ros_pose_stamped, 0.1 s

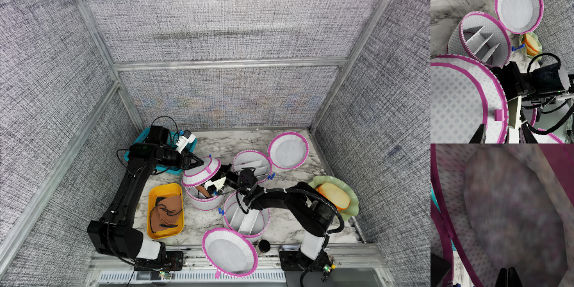R 336 89 218, 54 84 7, 15 -18 97, 0. L 298 129 308, 17 -83 -53, -55 -53 65, 30. Camera -104 47 903, 64 2 -77, 0 -100 -2
right_pose: {position: {x: 0.3362, y: 0.0887, z: 0.2177}, orientation: {x: 0.266, y: 0.627, z: 0.721, w: 0.126}}
right_gripper: {position: 0.0000}
left_pose: {position: {x: 0.2976, y: 0.1294, z: 0.3078}, orientation: {x: 0.848, y: -0.213, z: 0.212, w: 0.437}}
left_gripper: {position: 0.0295}

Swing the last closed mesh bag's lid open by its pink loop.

right_pose: {position: {x: 0.3674, y: 0.1203, z: 0.2196}, orientation: {x: 0.326, y: 0.634, z: 0.697, w: 0.084}}
left_pose: {position: {x: 0.2734, y: 0.1518, z: 0.3430}, orientation: {x: 0.838, y: -0.232, z: 0.226, w: 0.439}}
left_gripper: {position: 0.0304}
